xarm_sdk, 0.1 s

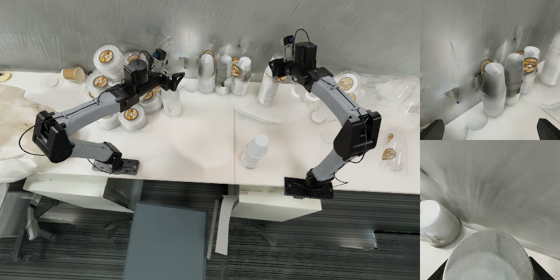R 464 -227 256, 76 34 -55, 41 -91 0, 66. L 339 195 292, 80 -55 -23, -57 -82 0, 91. Camera -272 -4 984, 42 3 -91, 11 -99 2
right.set_servo_cartesian([464.3, -227.4, 256.4, -179.7, -56.8, 23.7])
right.set_gripper_position(606)
left.set_servo_cartesian([339.3, 195.4, 291.7, -179.9, -76.5, -34.6])
left.set_gripper_position(842)

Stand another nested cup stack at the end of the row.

right.set_servo_cartesian([478.5, -208.5, 280.1, -179.9, -61.5, 24.9])
right.set_gripper_position(366)
left.set_servo_cartesian([306.7, 229.3, 282.0, -179.5, -79.3, -33.4])
left.set_gripper_position(849)
